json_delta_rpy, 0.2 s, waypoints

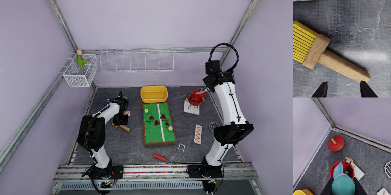R 437 -375 329, 53 -50 -68, -83 -48 -29, 23. L 300 237 51, -2 1 -100, 6 -100 -1, 46. Camera -118 54 877, 64 0 -77, -1 -100 -1

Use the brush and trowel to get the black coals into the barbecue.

{"right": {"position": {"x": -0.9, "y": 0.4, "z": -2.9}, "rotation": {"roll": 0.1, "pitch": 0.5, "yaw": 0.0}, "grip": 0.00}, "left": {"position": {"x": 2.9, "y": -1.0, "z": 7.8}, "rotation": {"roll": -0.7, "pitch": -1.1, "yaw": 29.3}, "grip": 0.51}}
